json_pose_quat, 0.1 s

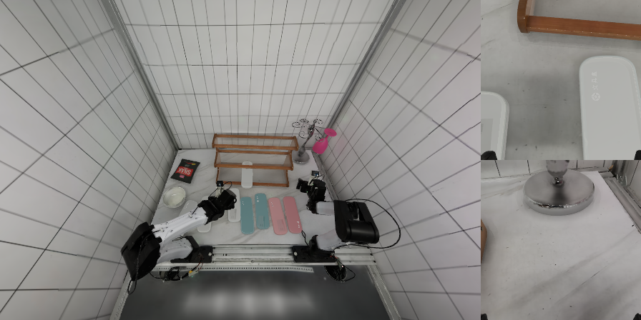R 381 -360 90, 89 -17 -41, -20 -98 -1, 93. L 254 161 110, 68 1 -73, 4 -100 2, 87. Camera -127 61 889, 65 0 -76, 0 -100 0
{"right": {"position": [0.381, -0.360, 0.090], "rotation": [0.050, 0.836, -0.085, 0.540], "gripper": 0.093}, "left": {"position": [0.254, 0.161, 0.110], "rotation": [0.004, 0.930, 0.021, 0.367], "gripper": 0.087}}

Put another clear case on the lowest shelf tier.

{"left": {"position": [0.225, 0.198, 0.098], "rotation": [-0.004, 0.951, 0.013, 0.310]}}
